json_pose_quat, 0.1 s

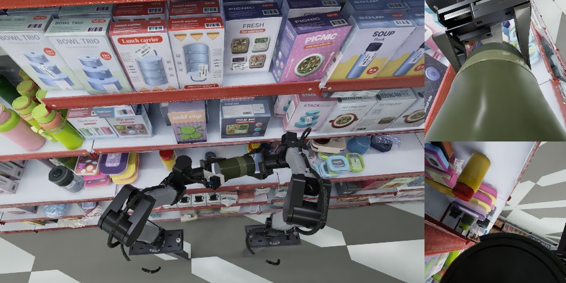R 260 -156 314, 19 78 -60, -89 -11 -44, 80. L 237 -52 332, 24 -95 -22, -75 -3 -66, 85. Camera -119 -1 1181, 50 -1 -87, -5 -100 -2
{"right": {"position": [0.260, -0.156, 0.314], "rotation": [0.418, -0.728, 0.518, 0.166], "gripper": 0.080}, "left": {"position": [0.237, -0.052, 0.332], "rotation": [0.179, 0.397, -0.672, 0.599], "gripper": 0.085}}

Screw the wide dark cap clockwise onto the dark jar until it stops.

{"right": {"position": [0.250, -0.142, 0.321], "rotation": [0.428, -0.717, 0.511, 0.204], "gripper": 0.061}, "left": {"position": [0.233, -0.059, 0.340], "rotation": [0.030, 0.235, -0.740, 0.630], "gripper": 0.065}}
